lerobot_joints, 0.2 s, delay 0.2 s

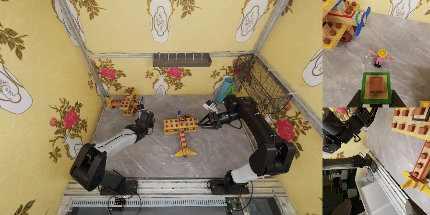R joints 2 87 83 -89 -61 -19, 240 -148 282, -6 87 -48, 30 -45 -85, 63. L joints -32 80 48 -9 -27 -29, 367 169 168, 81 3 -59, 12 -99 11, 31. Camera -141 58 882, 65 1 -76, 0 -100 -2
{"right_j1.pos": 2.0, "right_j2.pos": 87.0, "right_j3.pos": 82.7, "right_j4.pos": -89.1, "right_j5.pos": -61.4, "right_j6.pos": -19.2, "right_grip.pos": 72, "left_j1.pos": -31.8, "left_j2.pos": 80.1, "left_j3.pos": 48.4, "left_j4.pos": -9.3, "left_j5.pos": -26.7, "left_j6.pos": -29.3, "left_grip.pos": 35}

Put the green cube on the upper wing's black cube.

{"right_j1.pos": 5.6, "right_j2.pos": 91.5, "right_j3.pos": 81.3, "right_j4.pos": -89.4, "right_j5.pos": -63.9, "right_j6.pos": -35.2, "right_grip.pos": 72, "left_j1.pos": -33.4, "left_j2.pos": 72.2, "left_j3.pos": 52.1, "left_j4.pos": -13.2, "left_j5.pos": -6.6, "left_j6.pos": -25.2, "left_grip.pos": 0}
